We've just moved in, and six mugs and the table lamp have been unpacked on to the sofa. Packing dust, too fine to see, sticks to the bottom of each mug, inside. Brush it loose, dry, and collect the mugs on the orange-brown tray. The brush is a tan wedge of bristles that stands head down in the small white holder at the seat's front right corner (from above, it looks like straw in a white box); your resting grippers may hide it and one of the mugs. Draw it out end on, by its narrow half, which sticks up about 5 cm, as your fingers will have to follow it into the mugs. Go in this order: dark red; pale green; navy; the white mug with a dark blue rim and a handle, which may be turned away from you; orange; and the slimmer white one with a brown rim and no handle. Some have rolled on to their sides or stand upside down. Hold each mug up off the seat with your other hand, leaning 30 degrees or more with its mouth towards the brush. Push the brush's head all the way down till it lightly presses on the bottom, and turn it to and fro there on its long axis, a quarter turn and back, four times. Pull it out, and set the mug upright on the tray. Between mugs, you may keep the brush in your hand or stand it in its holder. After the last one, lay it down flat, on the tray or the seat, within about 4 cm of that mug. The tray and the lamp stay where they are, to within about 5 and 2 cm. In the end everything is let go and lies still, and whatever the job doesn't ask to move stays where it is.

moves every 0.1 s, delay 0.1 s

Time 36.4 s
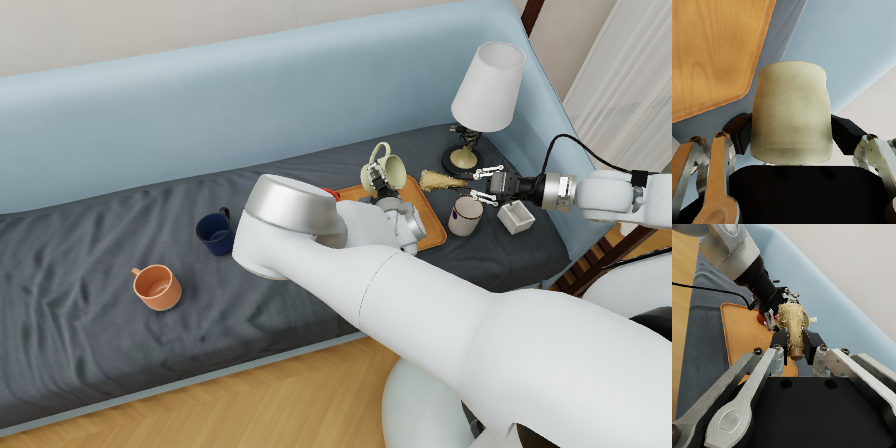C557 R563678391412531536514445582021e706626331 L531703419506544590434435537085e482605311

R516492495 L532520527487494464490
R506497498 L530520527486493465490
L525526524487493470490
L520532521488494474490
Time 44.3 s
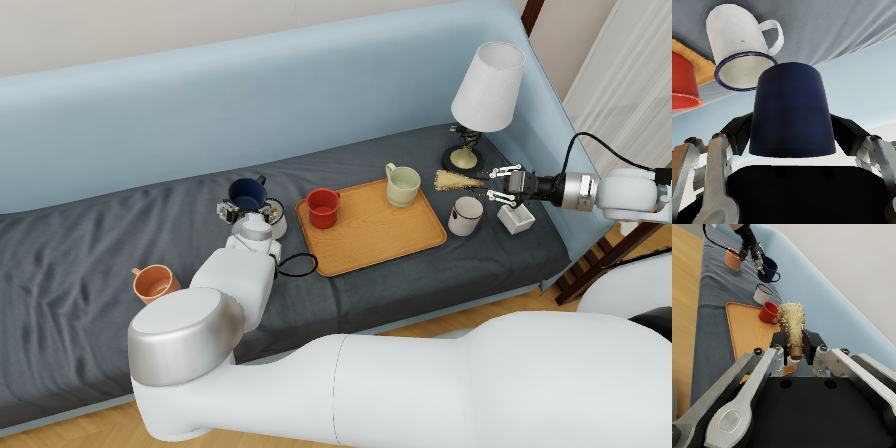C557 R567676390412531535514445582021e711621329 L449701396474550583408462494088e464603271

L574493516505514523490e507518513
L571497514505513523490
R489505503501501501490 L572497514505512524490
R479509506501503502490 L570497512505511525490
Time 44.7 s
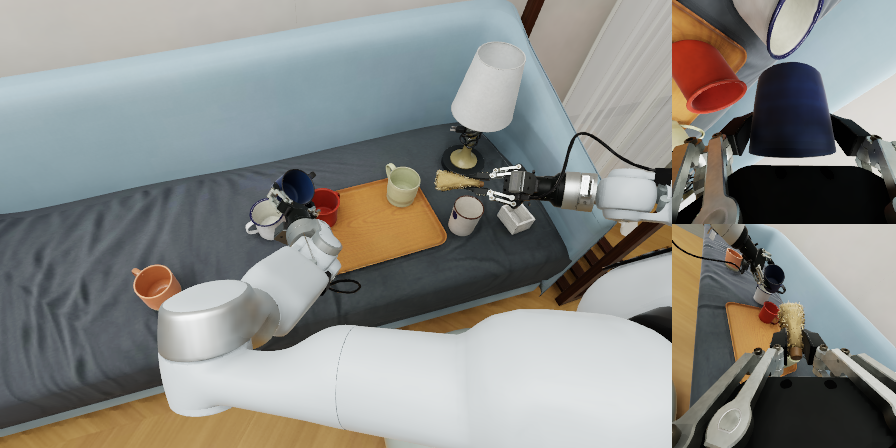C557 R566677390412530536514444582021e709624330 L476698403475535590427432506088e468609279

R467514507500505503490 L571496512505510526490
R462516508501505503490 L570495513505509526490
R461516507501505503490 L566494513505507524490e526526532
R464515507501505503490 L561493512505506523490e528523531
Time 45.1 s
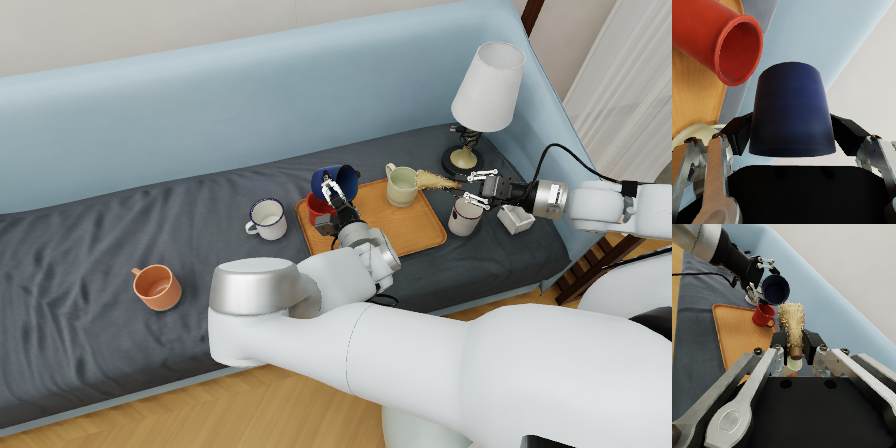C557 R553683394414526543522444580021e699634331 L503696408476519595458410508088e476617291

R471512505500503502490 L546494509504504519490
R477510504500502501490 L537493508503503515490
R487505504e486512497 L518496504502501508490
R494502501e493507496 L507498502502501503490e505498509
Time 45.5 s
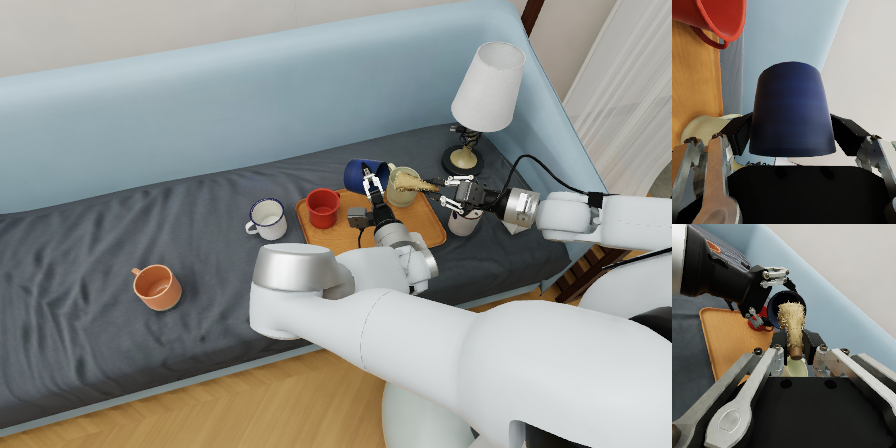C557 R545686395415524546526443578021e691641331 L519694411477511597477403506088e483623300

L498499501e501496505
L498497502
L499495503
L499495502
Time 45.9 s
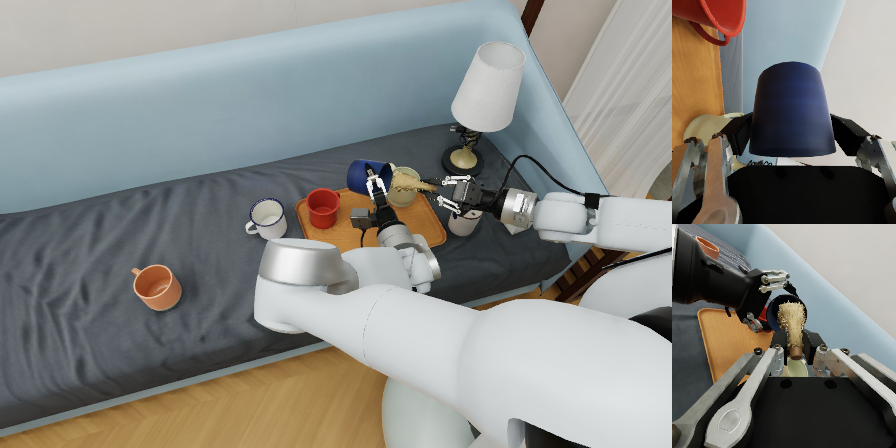C557 R545686395415524546527444578021e690642330 L518695410477510597479402505088e484623301

L499496502
L499498501
hold
hold
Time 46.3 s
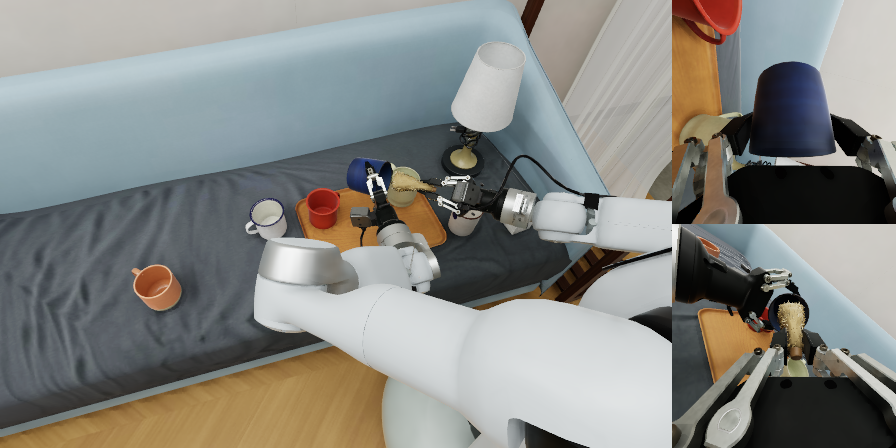C557 R544687395415524546526444578021e689643330 L518694411477510597479402505088e484623301

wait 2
R495504503
R490508506500500501490
R482508510
R477507513
R474505514
